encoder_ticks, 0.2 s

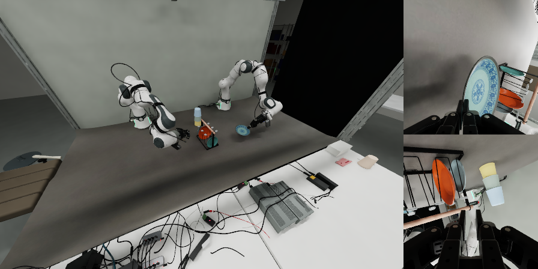R joints 11 49 2 -76 52 82 64, 526 -162 191, -63 67 -39, -78 -57 28, 17. L joints 22 38 -12 -105 -49 111 32, 584 440 98, -9 -82 -57, 24 -57 78, 5. Camera 1357 -377 828, -73 30 -62, 39 92 0
2177,2604,2068,1185,2641,2978,2782,17,2294,2476,1916,851,1486,3317,2410,5

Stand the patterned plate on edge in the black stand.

2177,2604,2068,1185,2641,2978,2782,17,2234,2501,1937,917,1540,3221,2113,0
